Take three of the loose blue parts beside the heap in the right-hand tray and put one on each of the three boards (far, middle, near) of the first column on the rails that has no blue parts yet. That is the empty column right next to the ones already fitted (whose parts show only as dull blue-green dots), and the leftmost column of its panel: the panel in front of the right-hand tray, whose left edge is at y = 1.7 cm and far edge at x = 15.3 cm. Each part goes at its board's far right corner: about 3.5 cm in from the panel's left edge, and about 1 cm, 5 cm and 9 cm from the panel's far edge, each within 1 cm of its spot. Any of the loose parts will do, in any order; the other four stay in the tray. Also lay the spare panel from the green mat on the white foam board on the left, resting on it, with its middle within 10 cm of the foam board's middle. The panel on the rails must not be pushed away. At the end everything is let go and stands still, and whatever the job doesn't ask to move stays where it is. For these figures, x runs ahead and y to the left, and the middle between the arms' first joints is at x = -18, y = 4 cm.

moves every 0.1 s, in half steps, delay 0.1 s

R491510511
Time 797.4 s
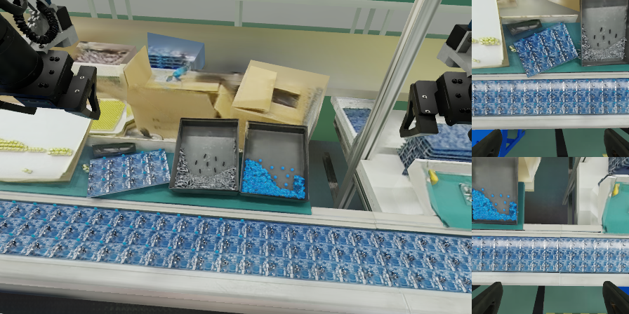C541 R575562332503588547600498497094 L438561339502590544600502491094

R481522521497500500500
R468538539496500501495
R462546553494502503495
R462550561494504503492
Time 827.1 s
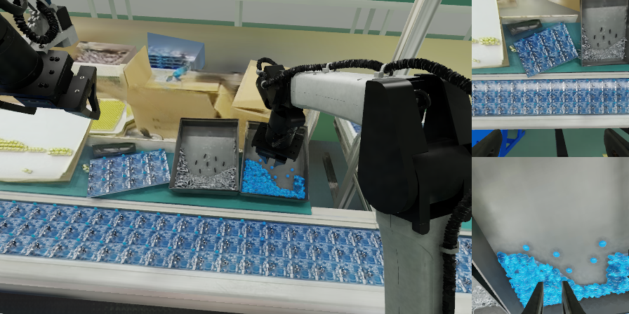C541 R527619378498596528594511468018 L438561339502590544600502491094

R507518516496506504500
R510518516496506504500
R508518514494504503500
R508518509494504503500
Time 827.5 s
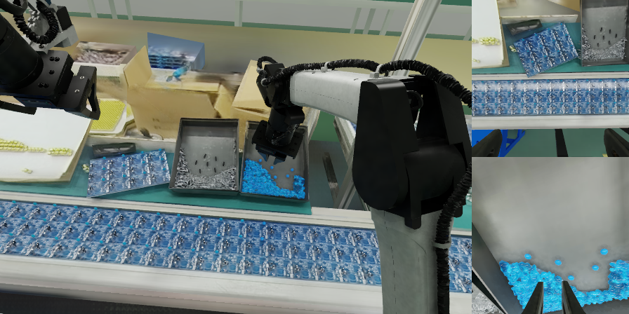C541 R527620381498596528593512466018 L438561339502590544600502491094

R506516503494502503500
R506516500496502504500
R504516502496502504500
R504516502496502504500
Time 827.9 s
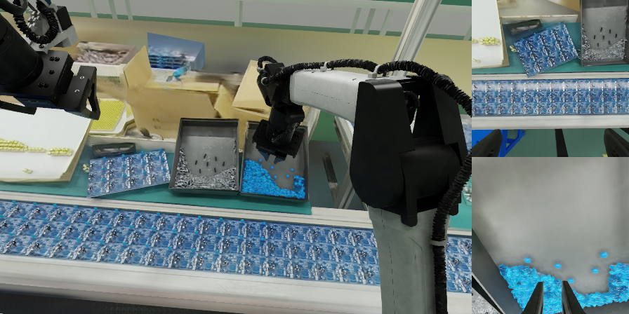C541 R527620381498596527593512466018 L438561339502590544600502491094

R504516502
R501510501
hold
hold
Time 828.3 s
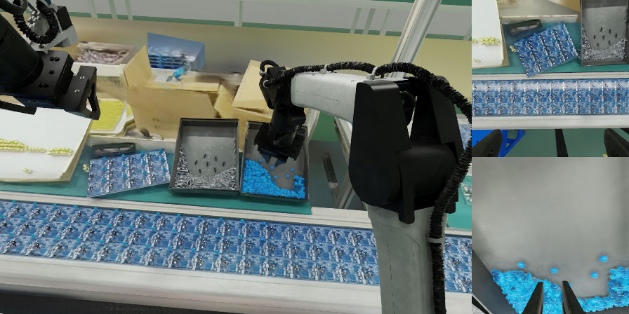C541 R528622381498597525593512465018 L438561339502590544600502491094

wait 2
R503506503
R503514503
R504518502499502499500
R504524504
R504528504
R503528506
R503522509
